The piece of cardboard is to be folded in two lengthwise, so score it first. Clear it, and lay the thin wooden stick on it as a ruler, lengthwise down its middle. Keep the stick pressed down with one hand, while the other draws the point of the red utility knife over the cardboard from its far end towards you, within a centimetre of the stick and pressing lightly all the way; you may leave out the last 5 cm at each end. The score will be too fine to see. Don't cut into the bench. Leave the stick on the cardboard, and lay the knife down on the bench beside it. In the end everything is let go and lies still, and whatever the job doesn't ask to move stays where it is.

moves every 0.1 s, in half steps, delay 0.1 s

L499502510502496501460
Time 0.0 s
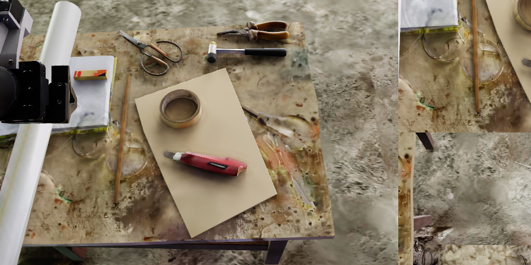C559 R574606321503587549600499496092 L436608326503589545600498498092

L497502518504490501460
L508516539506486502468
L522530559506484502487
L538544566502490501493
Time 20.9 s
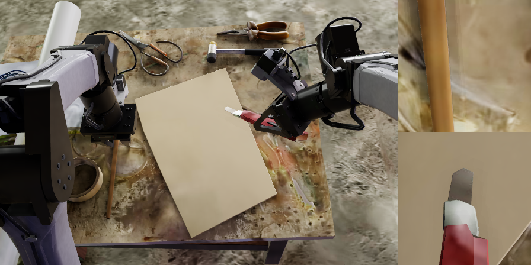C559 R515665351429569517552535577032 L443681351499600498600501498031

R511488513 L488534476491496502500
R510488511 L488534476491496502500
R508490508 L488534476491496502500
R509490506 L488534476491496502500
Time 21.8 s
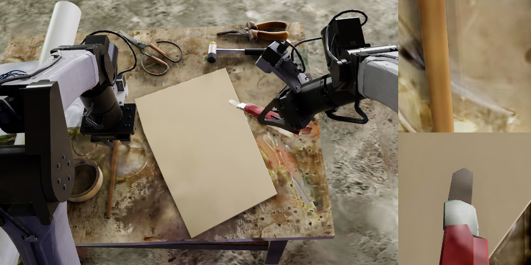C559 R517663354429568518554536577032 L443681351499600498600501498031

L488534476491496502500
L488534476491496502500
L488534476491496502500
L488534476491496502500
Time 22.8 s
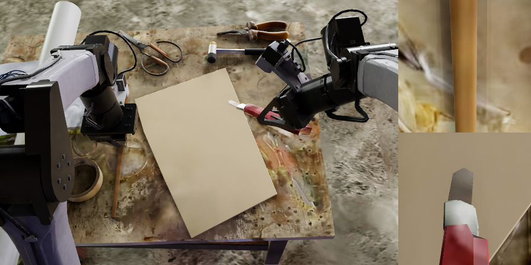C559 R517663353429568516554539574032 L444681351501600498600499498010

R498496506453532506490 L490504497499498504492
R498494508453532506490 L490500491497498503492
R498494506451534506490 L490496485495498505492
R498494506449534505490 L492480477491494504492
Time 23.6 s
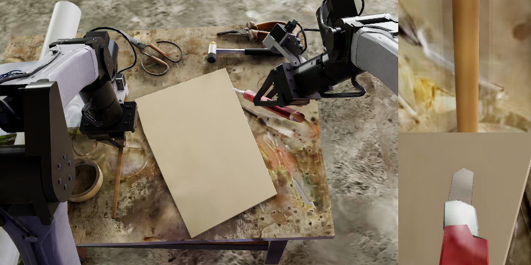C559 R516660360429569510567564538032 L445678349501600493600499501009

R499496502453530504490 L571444506509458504492
R501498496458526503490 L568448508511460505492
R503498497460524504490 L569458504511462505492
R502498501460524504490 L569462504510462503492
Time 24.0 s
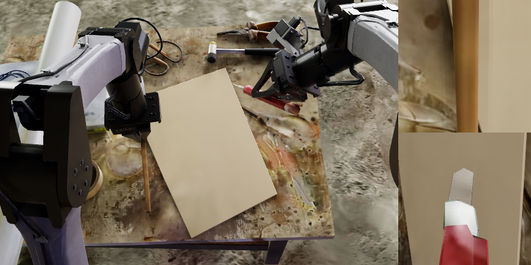C559 R515658362428569506569570517032 L458674350500600494599501514009

R502498501462524504490 L571468504510462503492
R502498501460526504490 L576474503510462503492
R501498498460526504490 L576484501505464503492
R502498501462524502490 L573492499503464503492
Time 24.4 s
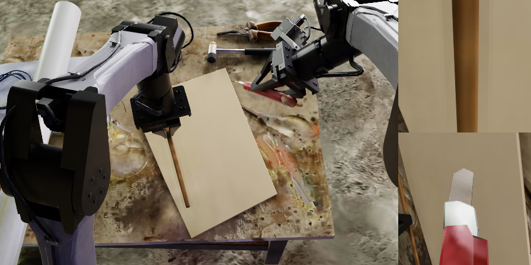C559 R515657364427568504568573500032 L471672350501600498597500526009

R502500501462524502490 L562502506505474503492
R502500499464522503490 L547514508505482503492
R503502497467520501490 L538516514506488502492
R503502495471516501490 L532512521508492500492
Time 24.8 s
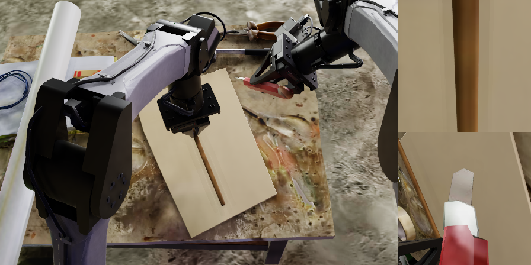C559 R515656366426567502566573485032 L483672350501600499595500532009

R502502494475514502490 L525506523511494499492
R502502499479512501490 L515508521511494499492
R504504501481510501490 L508512517508492500492
R503504503484510500490 L504518516508492502492
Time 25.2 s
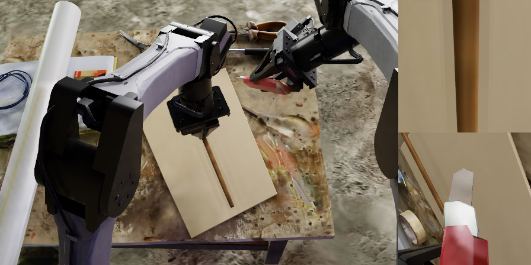C559 R515655367425567501565573477032 L487673350501600499595500531009

R503504503484510500490 L501524511506494502492
R502504499485508500490 L501522511506494502492
R503504503489508501490 L498522508503494503492
R503506503492506500490 L494526500501494504492
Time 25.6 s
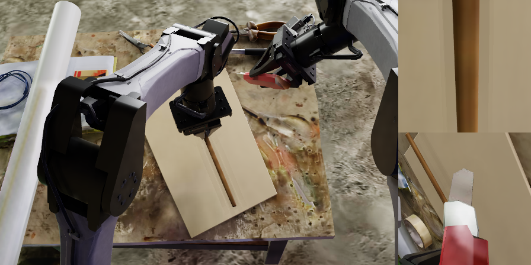C559 R515655369425566501564572474032 L488674350501600499595499531009

R503506503492506500490 L494524500501494504492
R504508501492504500490 L493520502501494502492
R503506497492504500490 L493516502503494503492
R503508495490504499490 L493516502503494503492
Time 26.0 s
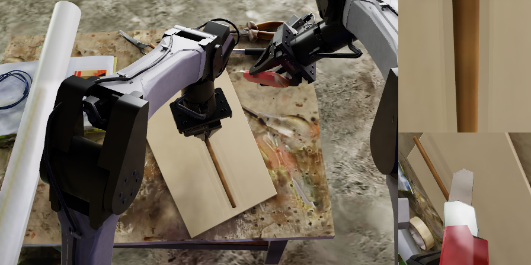C559 R515655370425566502563573473032 L488675350501600498595500531009

R503508495490504499490 L493516502503494503492
R503506495490504499490 L493516502503494503492
R503506495492504498490 L495512505503494503492
R503504495 L496506507503494503492
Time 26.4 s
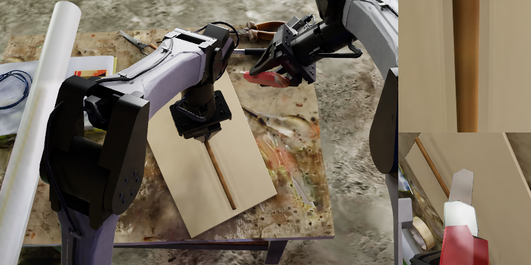C559 R515655369425566501563572471032 L487677350501600498595500532009

R503502497 L496504507
L495502503
L496502501
L496502499
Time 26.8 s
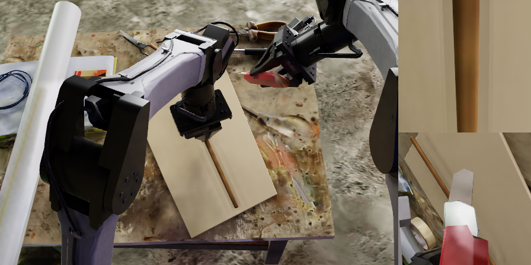C559 R515655369425566501563572469032 L487677351501600500594500534009

L496502499
hold
hold
hold
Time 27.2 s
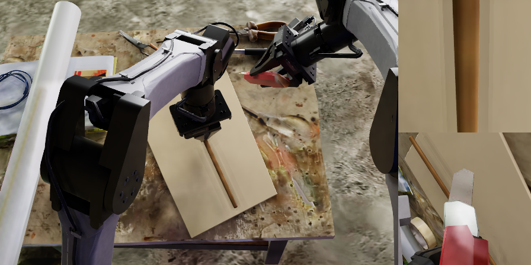C559 R515655369425566501563572469032 L487677351500600500594501535009

hold
hold
hold
hold
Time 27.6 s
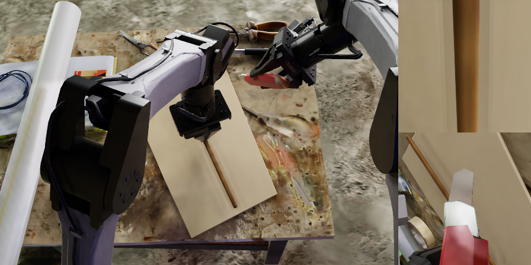C559 R515656369425566500563571468032 L487677351499600500594501535009

hold
R500496500498502499490 L502502501501502498492
R498496499496504501490 L503502503
R496494499487508501490 L501508502
R494492498481512503490 L503512503
R489490501478514505490 L502514501501502498518
R486488507478516505490 L502512501501502498518
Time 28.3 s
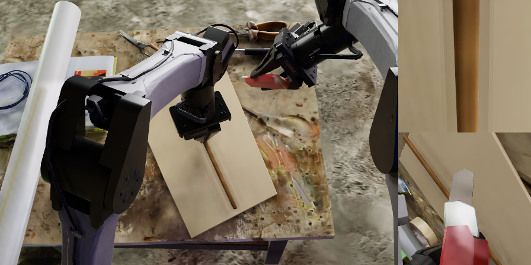C559 R515656368425567499562569462032 L487678350499600499594501535010

R482490512476516506490 L501504498500500500514
R479496511474516505490 L499496496498502499500
R475502510471516507490 L497482489496502501500
R472506505469516508490 L494466482491502502500
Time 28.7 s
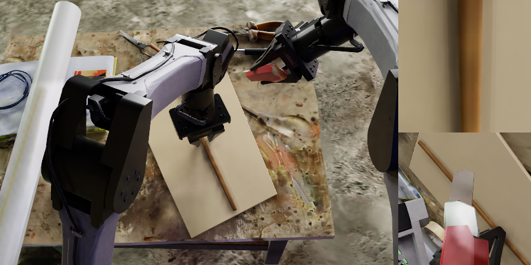C559 R515653370425567500558565451032 L486679350499600498594502535025

R472504505469516508490 L505448503500502492500
R470500504470516511490 L521430528511504480500
R468498504470516511490 L528426559522504464500
R466498503470514511490 L532424575529504452500
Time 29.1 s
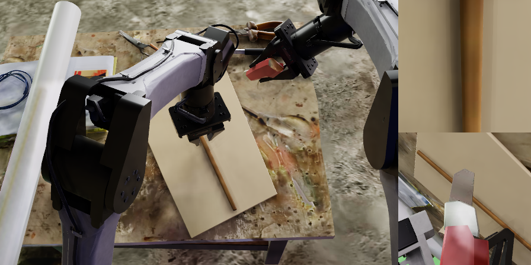C559 R515653371425566500552559438032 L487677350499600498594501534025

R464498505472514511490 L518428588534500443500
R460500504470514511490 L507426599539496440500
R458500503472512511490 L502428596539496438500
R454500509476512512490 L501434589539498438500
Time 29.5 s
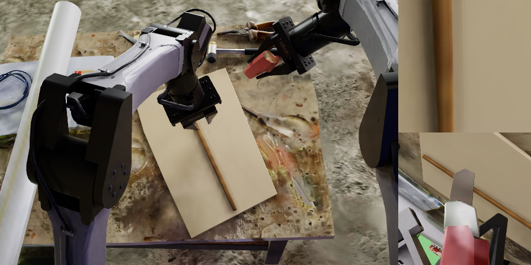C559 R513652373424565499545552428032 L486675359518598506591481538025

R452502508479512511490 L504436588542500437474
R449502505480512511490 L505432592544500437474
R442502507484510512490 L504424596545500438492
R437504510489508511490 L503418600547500438500
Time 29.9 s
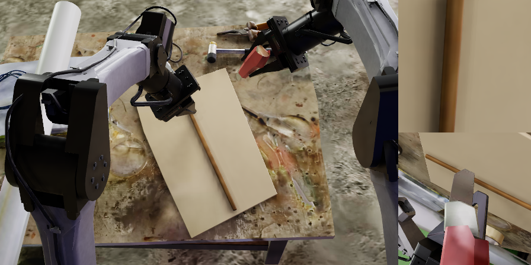C559 R510651373423563499538545419032 L482676369539590517580457541000

R433504505489508511490 L498428595545500439500
R430504500489508511490 L494440587540498442500
R434502493489504510490 L489466572533498453500
R441482495497502510490 L490490555524500465500
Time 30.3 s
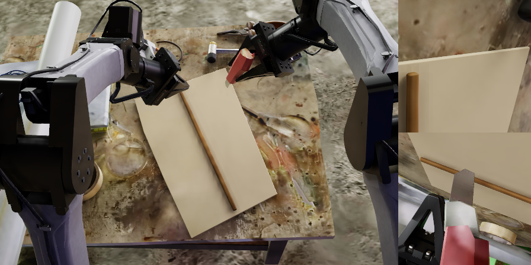C559 R503656372422562496534537413032 L478670380557575533566434536000

R451468499503500511490 L494496540519502474500
R461468498506498510490 L499494529516502479500
R468464498508498510490 L501490521515504483500
R469462498510496511490 L502490517512504485500
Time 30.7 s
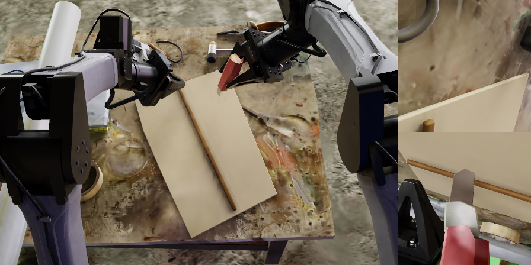C559 R500658371422562495532533411032 L476675384561570537560429536000

R468460496510496511490 L500492515510504486500
R468456498511494511490 L501494513509502488500
R468456498511494511490 L499494510507502487500
R469454498511494511490 L501494511507502487500
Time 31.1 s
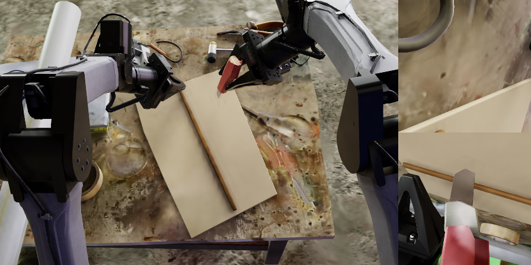C559 R499658371422562494532532411032 L476677384562569537559428536000

R471454501511496511490 L501492511507504487500
R473454501511496511490 L501488511509504488500
R473454501511496511490 L501482513509504488500
R475458500512496509490 L501478513509504488500
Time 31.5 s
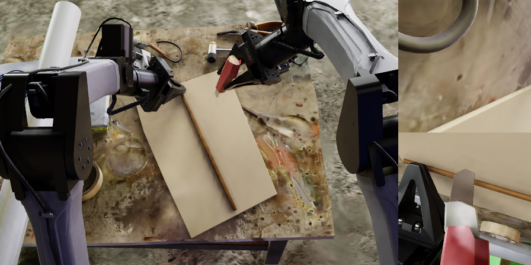C559 R498657371421561494532533411032 L476679384562570536559428537000

R484468500509496506490 L500478515511504489500
R493484502 L500478515511504489500
L501480513509504490500
R503506505 L502486507506502493500
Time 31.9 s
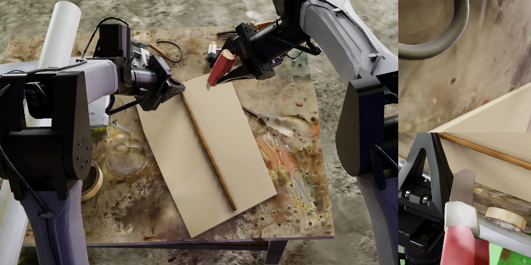C559 R495652370419559495532538413032 L475678384564567538557426535000

R503506505 L505490503503502495500
R503508505 L505494503
R503510503 L502498501
R504514501
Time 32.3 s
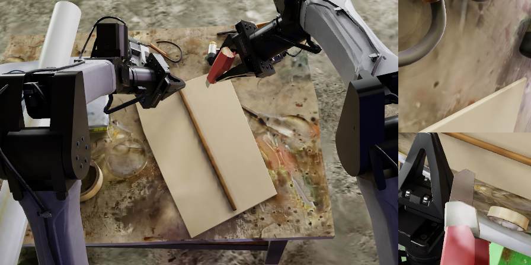C559 R495651371419558496532539414032 L476676385566564538556424533000

R504516501
R502516501
R502516501
R502516499
R502516499
R501516498
R501514498
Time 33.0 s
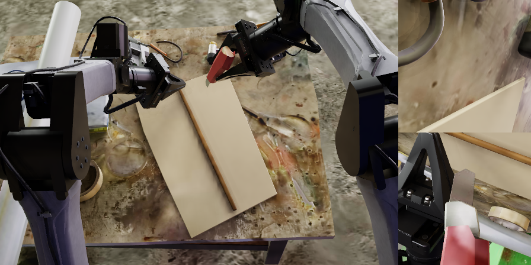C559 R495651371419558496532539414031 L476676385566564538555423533000

R501508498
hold
hold
hold
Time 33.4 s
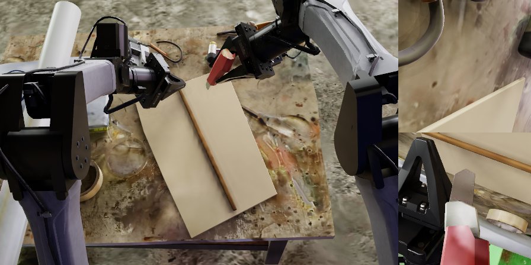C559 R495653371419558495532538413031 L476676385566564538555423533000

R494500509502504501490
R482502520506506502490 L498500499
R467512514502506501490 L497500497
R451524506500504500490 L495500495
R444536500497500497490 L493502494
R446544500493498496490 L493500494501500502500
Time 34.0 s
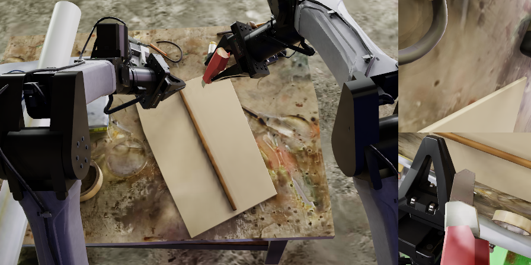C559 R491653372418558496531539413031 L476677385566565538555424533000

R461538515497500497490 L494500498
R476530527 L495500503506500502500
R487514526502504499490 L495502505508500502500
R491504520 L495508505508500502500
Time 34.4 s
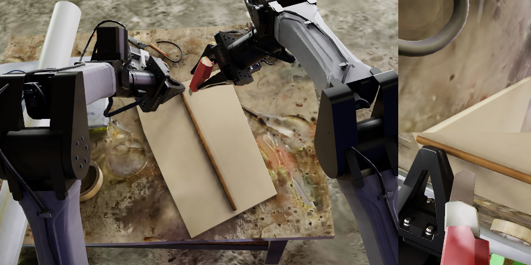C559 R485659373419558494533538414031 L476678384566565537555424534000

R491504510 L493510504506500502500
R492506506 L490512506
R494510500 L490512506
R494510500497502497490 L490516499
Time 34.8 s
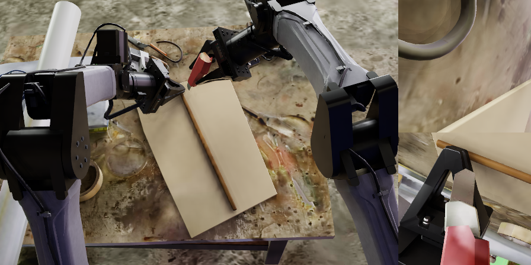C559 R485659376418557496533540414031 L475679384566564539555423533000

R494510500 L491520496
R494508500 L489522495499500502500
R494508500 L489522493
R494506498 L489522493
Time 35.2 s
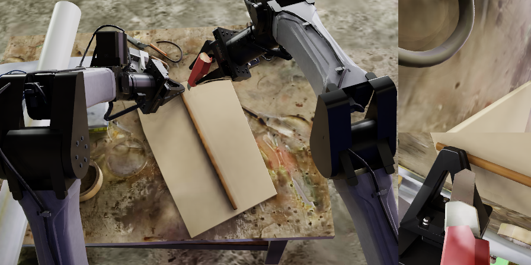C559 R484659376418557496533540414031 L475679384567563540555422531000

R494506498 L489522493
R494506498 L489522493495500503500
R494506498 L489522493495500503500
R496506499 L489522493495500505500
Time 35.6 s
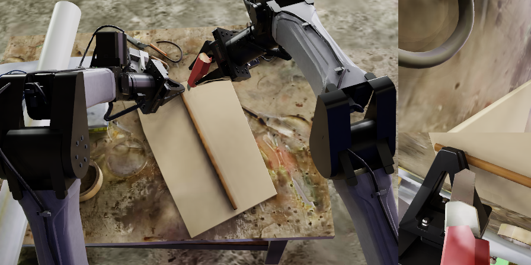C559 R484659376419558495533539414031 L475679384567562540554422531000

R498504501 L489522493495498505500
R499504502 L489520493495498505500
L491520494493498504500
L491520494493498504500
